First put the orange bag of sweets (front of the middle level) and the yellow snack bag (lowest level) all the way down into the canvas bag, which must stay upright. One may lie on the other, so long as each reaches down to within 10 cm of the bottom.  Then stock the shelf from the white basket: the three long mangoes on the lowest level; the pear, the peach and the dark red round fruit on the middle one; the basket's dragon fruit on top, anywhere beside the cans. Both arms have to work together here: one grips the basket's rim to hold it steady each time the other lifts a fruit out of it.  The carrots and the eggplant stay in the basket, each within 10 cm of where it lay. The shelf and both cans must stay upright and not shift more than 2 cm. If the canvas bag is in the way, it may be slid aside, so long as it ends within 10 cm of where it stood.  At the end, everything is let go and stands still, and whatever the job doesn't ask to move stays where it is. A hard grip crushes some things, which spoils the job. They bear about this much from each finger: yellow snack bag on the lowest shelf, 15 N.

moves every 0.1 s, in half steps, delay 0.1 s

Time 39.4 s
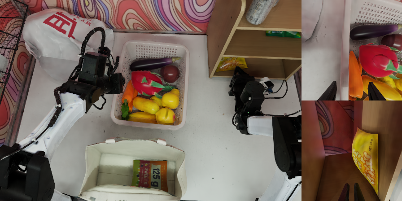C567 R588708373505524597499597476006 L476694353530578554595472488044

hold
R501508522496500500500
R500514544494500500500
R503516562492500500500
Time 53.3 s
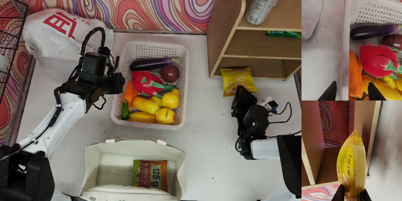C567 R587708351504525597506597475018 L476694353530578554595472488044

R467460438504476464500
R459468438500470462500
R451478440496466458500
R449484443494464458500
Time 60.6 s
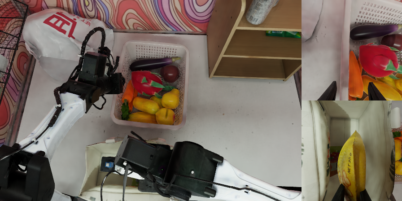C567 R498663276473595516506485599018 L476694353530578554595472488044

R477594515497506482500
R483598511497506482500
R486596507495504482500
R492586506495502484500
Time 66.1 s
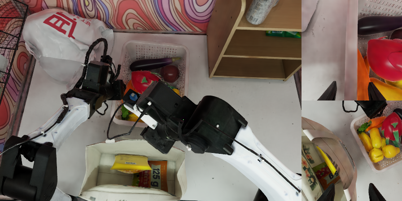C567 R506653301468591525560499580051 L476705353530578555595472488044

R515554565478544497517 L498512502
R513562559478544495511 L498512500
R513570553478544493516 L500510498498500500494
R513574549478542493511 L500504498500500500494
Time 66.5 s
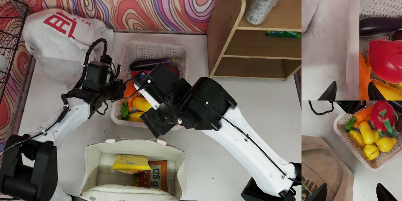C567 R509660309475594523575503566069 L476706353529578555595472489043

R514580545480542491514 L502500498500500500488
R514588545477540489509 L502500500500500500488
R512596545477540487505 L502498500500500500488
R512598547479540485500 L502498500500500500488
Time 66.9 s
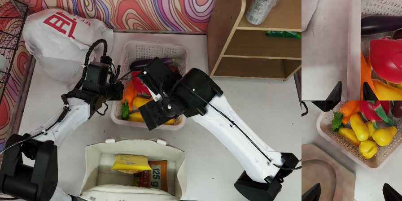C567 R511670315483597518586506550085 L476707353529578555595472489027

R516598543479540485500 L502498500500500500488
R520592539481538485500 L502498500500500500489
R518568529485530489500 L500500500500500502491
R517562525487526489500 L498500500500500502491
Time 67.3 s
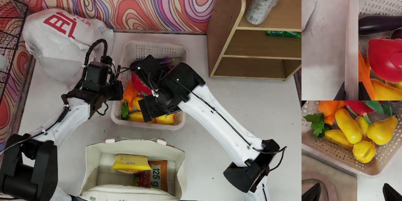C567 R513683320492599512594504533085 L477707353531578554595471488015

R517558521487522491500 L498500500500500502495
R517558521489520491500 L498500500500500502495
R517554521489518491500 L498500500500500502495
R517550517489514491500 L498500500500500502504
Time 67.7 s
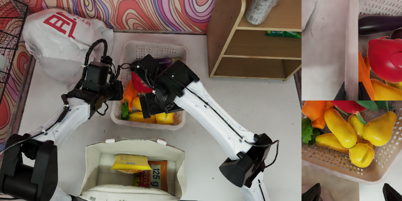C567 R514688323495599509597502524085 L477707353531578554595471488015

R515548515489512491500
R515542513491510490500
R515536513492508492500
R513534515494508492500
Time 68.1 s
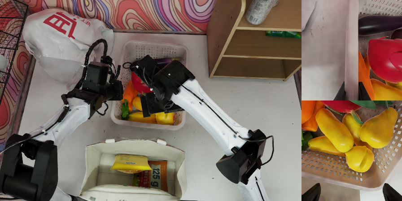C567 R515693324498600506598500519085 L477707353531578554595471488015

R513534515494508492500
R513528513494506494500
R513520511496504494500
R513514509496504496500
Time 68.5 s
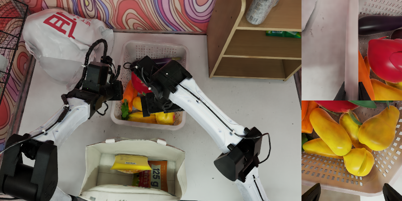C567 R515696325500600504599499517085 L477707353531578554595471488015

R511512509496504496500
R511514509496504496500
R510514507496504496500
R512514503496502494500
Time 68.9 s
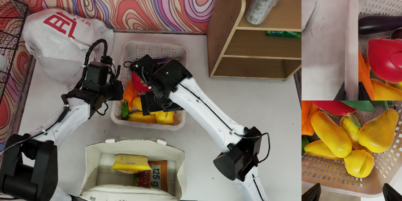C567 R515696326500600505599500516085 L477707353531578554595471488015

R508510500
R506504498
R504500498
hold
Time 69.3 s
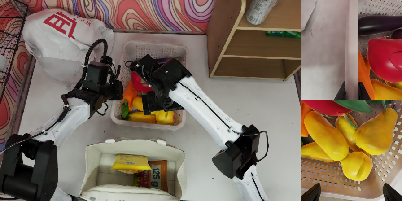C567 R516698326501600504599498515085 L477707353531578554595471488015

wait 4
R504518498496502496500
R508540498491504490500
R508556500491504490495
R506566500491504490495
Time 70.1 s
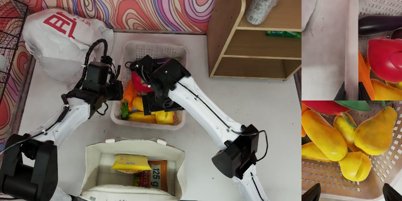C567 R517699326503600502599496515084 L476707353530578554595471488015

R506560500494504492500
R502554504
R502552504
R504552502
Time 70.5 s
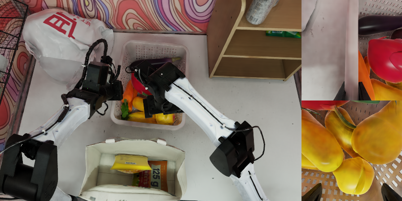C567 R518707326507600499599493515081 L476707353530578554595472488015

R508550498498502498500
R510542493498502498500
R506524496
R502508500
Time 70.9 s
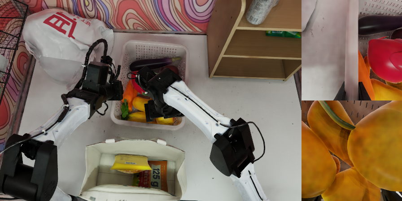C567 R519715325510599496599491514081 L476707353530578554595472488015

R504500498500500502495
R504498496500500500495
R504498496500500500490
R504498496500502500490
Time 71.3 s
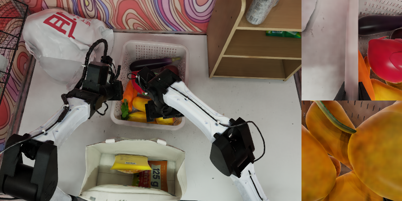C567 R519716325510599497599491514075 L476707353530578554595472488015

R504496498500500502490
R502494498502500502490
R500492498502500502490
R500492500500500502490
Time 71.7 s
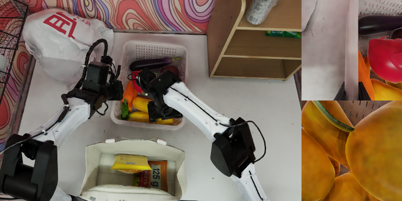C567 R519716325510599497599491514062 L476707353530578554595472488015

R500492500500500502490
R500492500500500502495
R500492500500500502495
R504478494500500500495
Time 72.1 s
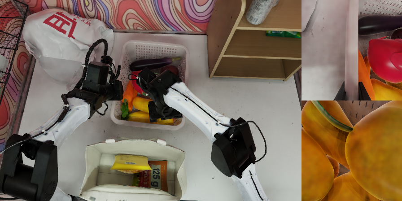C567 R519716325510599497599491514060 L476707353530578554595472488015

R505464490498500500505
R511444483496500498500
R515430479496500496500
R503412490502500502500
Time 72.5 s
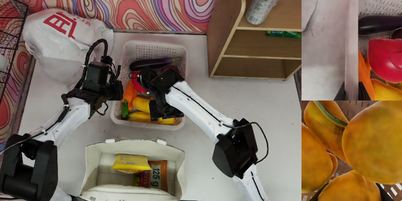C567 R520712324510599497599491514060 L476707353530578554595472488015

R490404505511500509500
R488430507509500510500
R494462500504500504500
R500490494
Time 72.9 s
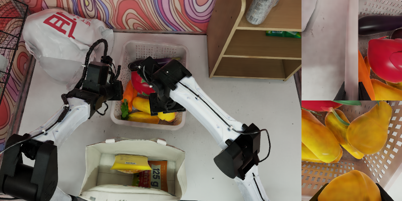C567 R519699326505600502599494513060 L476707353530578554595472488015

R498500494
R496500498
R494500500
R494502502
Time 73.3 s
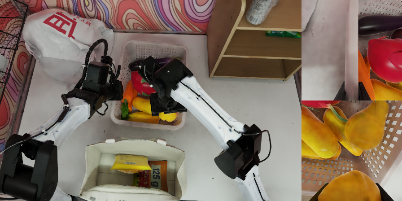C567 R520698325506600501599494513060 L476707353530578554595472488015

R494504500
R496508500
R498510498
R498510500
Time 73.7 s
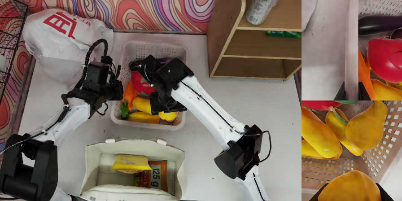C567 R520697325505600502599495513060 L476707353530578554595472488015

R498512500
R500512500
R500510500
R500508500
R500506500
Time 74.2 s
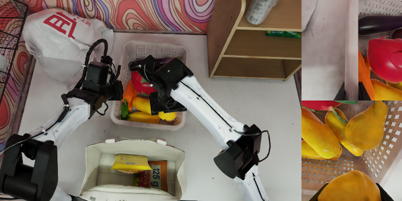C567 R520698325506600501599494513060 L476707353530578554595472488015

R500504500
hold
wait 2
R511482521516502501500
R520462543534504502500
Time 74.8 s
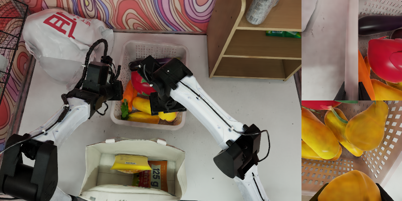C567 R520698325506600501599494513060 L476707353530578554595472488015

R537440554546506504500
R545406562557508509500
R559392565563508511500
R570398566563508511500
